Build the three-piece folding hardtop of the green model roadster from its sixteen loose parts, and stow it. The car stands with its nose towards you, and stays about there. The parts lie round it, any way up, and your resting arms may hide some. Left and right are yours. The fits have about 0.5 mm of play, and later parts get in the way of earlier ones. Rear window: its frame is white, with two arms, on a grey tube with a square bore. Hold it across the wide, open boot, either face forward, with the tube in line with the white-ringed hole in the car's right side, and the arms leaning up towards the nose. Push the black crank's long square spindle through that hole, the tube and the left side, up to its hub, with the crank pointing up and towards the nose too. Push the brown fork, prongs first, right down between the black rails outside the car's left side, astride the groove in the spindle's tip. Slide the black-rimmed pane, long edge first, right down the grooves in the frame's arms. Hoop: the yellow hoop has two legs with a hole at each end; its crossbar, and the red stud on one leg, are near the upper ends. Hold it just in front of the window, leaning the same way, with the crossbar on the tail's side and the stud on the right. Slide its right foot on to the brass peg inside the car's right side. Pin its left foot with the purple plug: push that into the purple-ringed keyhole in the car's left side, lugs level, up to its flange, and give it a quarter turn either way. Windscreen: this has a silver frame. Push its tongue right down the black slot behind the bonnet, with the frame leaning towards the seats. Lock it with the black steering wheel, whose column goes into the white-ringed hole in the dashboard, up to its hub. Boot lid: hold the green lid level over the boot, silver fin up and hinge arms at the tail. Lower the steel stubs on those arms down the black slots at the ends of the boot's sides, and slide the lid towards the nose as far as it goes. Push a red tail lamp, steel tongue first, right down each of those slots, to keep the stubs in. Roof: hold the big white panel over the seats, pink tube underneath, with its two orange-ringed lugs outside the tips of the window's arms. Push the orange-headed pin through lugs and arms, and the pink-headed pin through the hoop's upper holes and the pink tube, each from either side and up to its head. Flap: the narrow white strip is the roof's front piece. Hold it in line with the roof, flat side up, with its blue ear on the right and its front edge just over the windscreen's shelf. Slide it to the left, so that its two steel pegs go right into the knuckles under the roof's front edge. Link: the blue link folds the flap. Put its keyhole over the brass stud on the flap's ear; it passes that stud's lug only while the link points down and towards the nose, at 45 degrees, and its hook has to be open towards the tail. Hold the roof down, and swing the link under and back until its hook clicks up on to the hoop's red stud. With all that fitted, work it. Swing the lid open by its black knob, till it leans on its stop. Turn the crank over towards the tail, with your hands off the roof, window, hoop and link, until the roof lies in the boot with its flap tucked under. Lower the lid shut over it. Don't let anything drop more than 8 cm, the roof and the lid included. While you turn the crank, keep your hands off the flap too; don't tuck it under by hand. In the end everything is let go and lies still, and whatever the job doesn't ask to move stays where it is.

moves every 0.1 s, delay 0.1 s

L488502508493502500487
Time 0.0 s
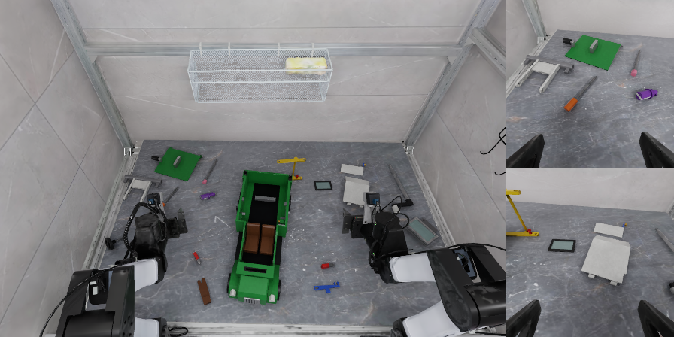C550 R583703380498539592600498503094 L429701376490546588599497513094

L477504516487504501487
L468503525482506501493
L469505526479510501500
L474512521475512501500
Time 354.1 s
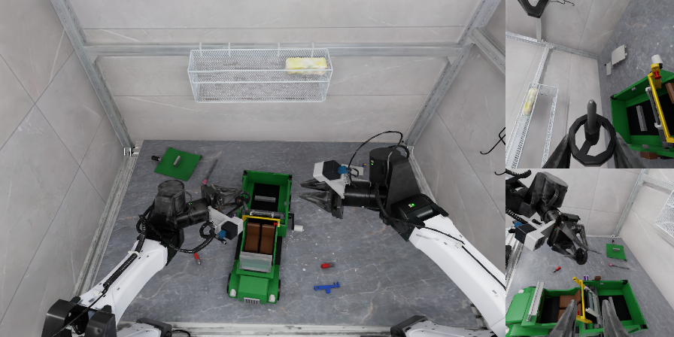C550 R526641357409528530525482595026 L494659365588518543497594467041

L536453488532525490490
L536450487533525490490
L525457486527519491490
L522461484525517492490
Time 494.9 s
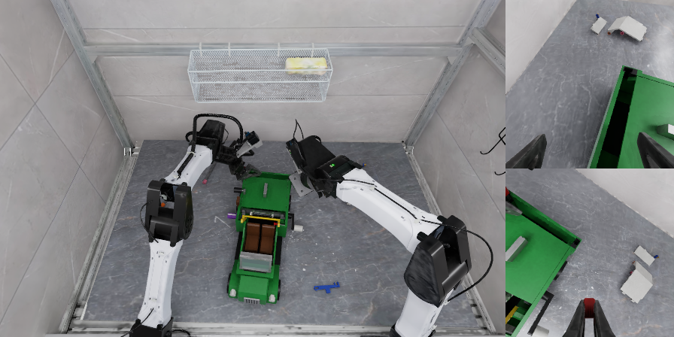C550 R538674392503575566591471529010 L502693421579558521526499403089

R485496539522521521491 L500499502
R485496539522521521491 L500499502
R485500538523520521491 L500499502
R484500536522519521491
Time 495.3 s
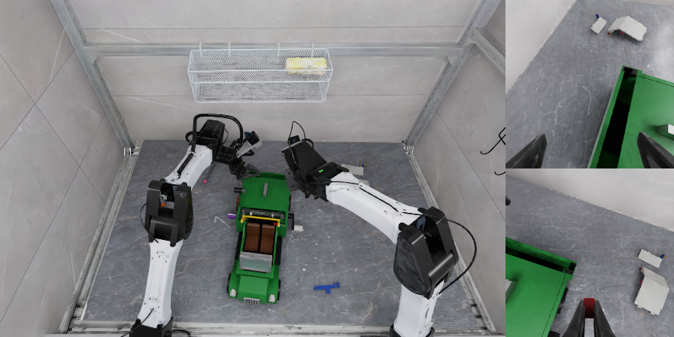C550 R536680402508566574598480508010 L502693421579558521526499403089

R486496528519515518491
R486493523518513516491
R487490519517510514491
R487491517515509513491
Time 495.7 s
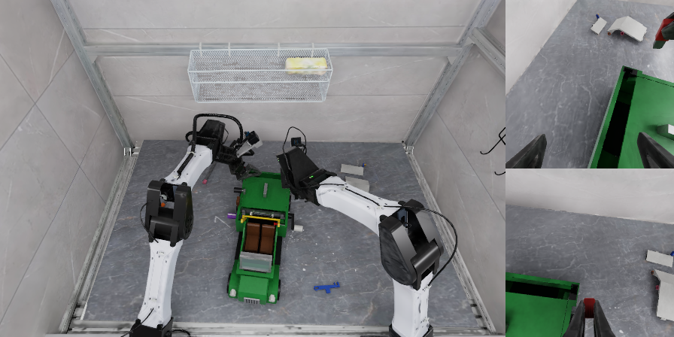C550 R535685408512559580599489494009 L502693422579558521526499403089

R488493515513507511491
R489493512511506510491
R489493510510505509491
R490493508510504508491
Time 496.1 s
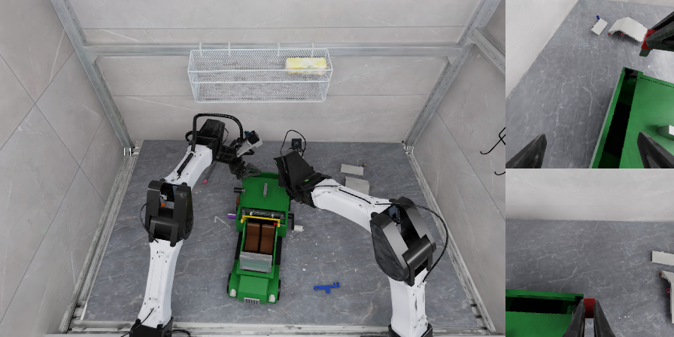C550 R534688410513556582599493488010 L502693422579558521526500403089

R490494507509504508491
R490496507509503507491
R490493506508503507491
R490490505508502506491
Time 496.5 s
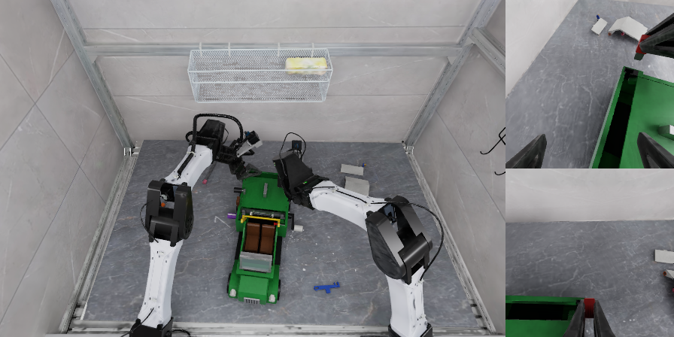C550 R534691411514555583599495486010 L502693422579558521526500403089

R490487504508502506491
R490486504507501506491
R491487504507501506491
R491488504507501505491
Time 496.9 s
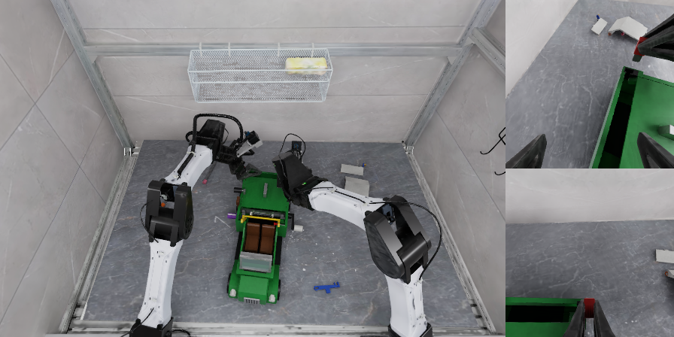C550 R533691412514554583599496486010 L502693422579558521526500403089

R491488504507501505491
R491488503506501505491
R491488503506501505491
R491488503506501505491
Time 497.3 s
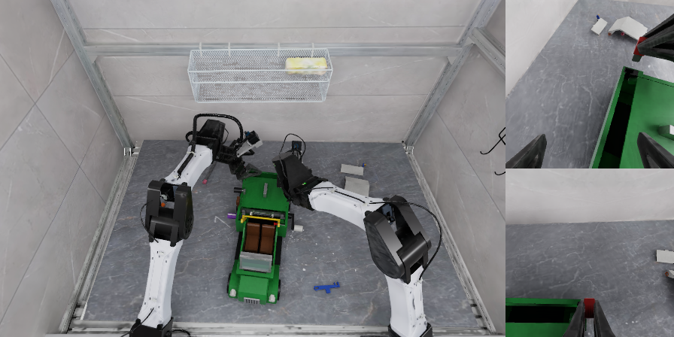C550 R533690412514554583599496486010 L502693422579558521526500403089

R491488503506501505491
R491488503506501505491
R491488503506501505491
R492489503506501505491
R495491503504501504491
R498494502503501502491
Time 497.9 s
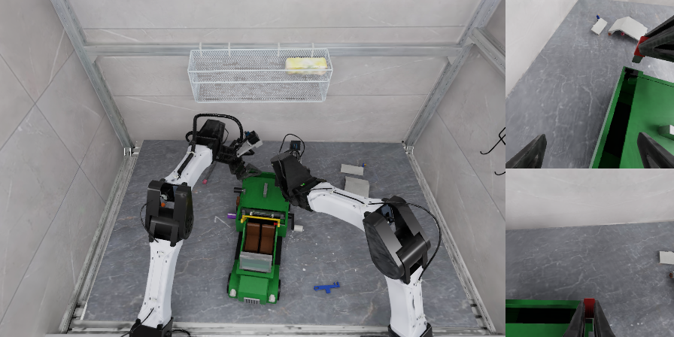C550 R531689412513551585599500485010 L502693422579558521526500403089

R500495502
R500496502
R500496501
R500497501
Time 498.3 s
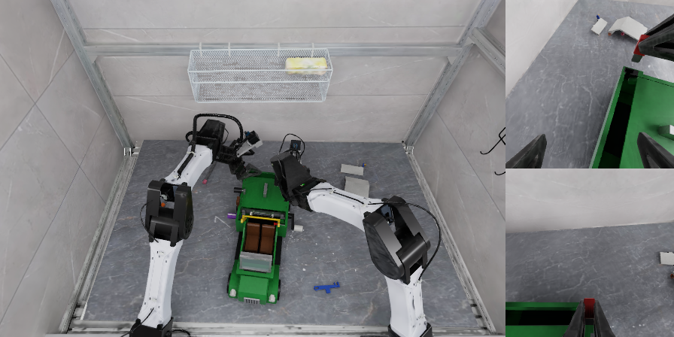C550 R531688412513550586599501485010 L502693422579558521526500403089

R500497501
R499497501
R500497501
R499497501
R500497501
R500497501
R501501502
R502504502
R502507502
R503507502
R502508502
R502508502
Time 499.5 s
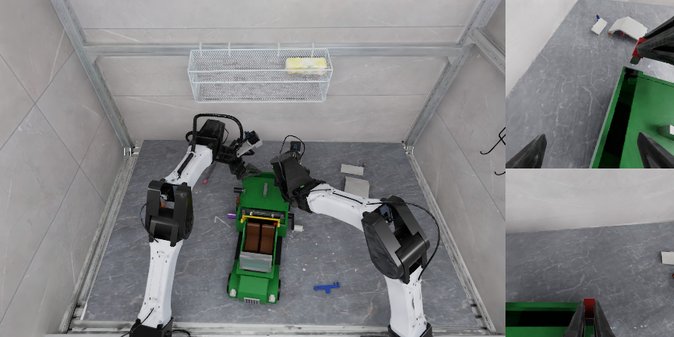C550 R531690412513550586599501485010 L502693422579558521526500403089

R502509503
R502508502
R502505502
R503503502
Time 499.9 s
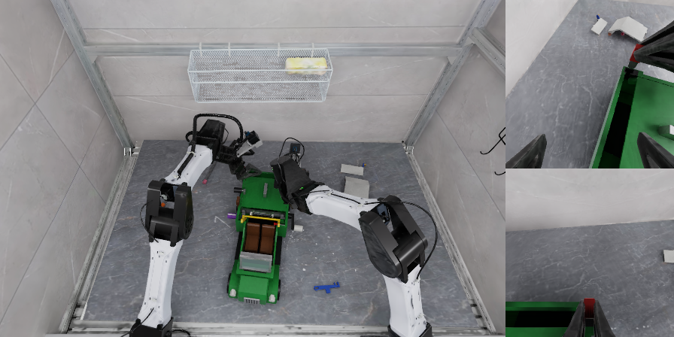C550 R531692412513550586599501485010 L502693422579558521526500403089

R502501502
R503501502
R503502502
R503502502
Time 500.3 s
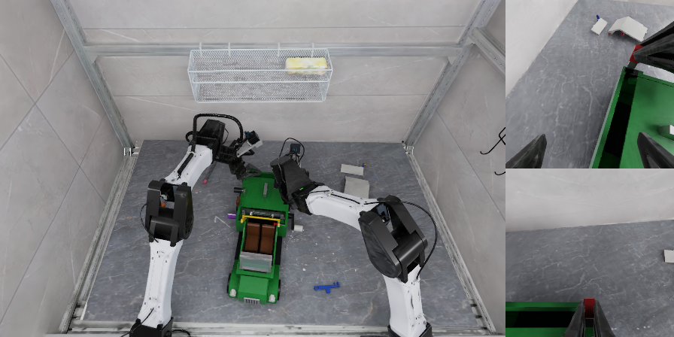C550 R531692413513549586599501485010 L502693422579558521526500403089

R503502502
R503502502
R503502502
R502502501
R501502501
R502502501
R502502501
R502502501
R502502501
R502502501
R501502501
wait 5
R500501500
R501502500
hold
hold
